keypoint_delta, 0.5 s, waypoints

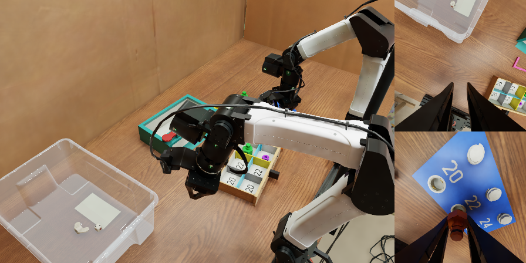R 317 730 932, 1 100 0, -30 1 95, 30. L -5 586 458, -28 96 6, 17 -1 98, 24. Camera 779, 0 66 75, 100 0 0

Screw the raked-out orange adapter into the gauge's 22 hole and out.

R498504499495500529506500470 L500500500499500496501500505
